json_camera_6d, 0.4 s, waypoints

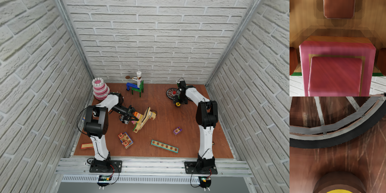R 297 58 1048, -1 44 90, 100 4 -1, 72. L -47 146 812, 89 45 8, 24 -59 77, 31. Camera 889, 1 -62 -79
{"right": {"position": [0.297, 0.058, 1.048], "rotation": [0.043, -0.897, 0.440, 0.999, 0.042, -0.013], "gripper": 0.072}, "left": {"position": [-0.047, 0.146, 0.812], "rotation": [-0.395, 0.665, 0.634, 0.235, -0.594, 0.769], "gripper": 0.031}}

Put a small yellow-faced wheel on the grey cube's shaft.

{"right": {"position": [0.298, 0.066, 1.057], "rotation": [0.043, -0.890, 0.455, 0.999, 0.042, -0.013], "gripper": 0.073}, "left": {"position": [-0.047, 0.146, 0.812], "rotation": [-0.395, 0.665, 0.634, 0.235, -0.594, 0.770], "gripper": 0.000}}
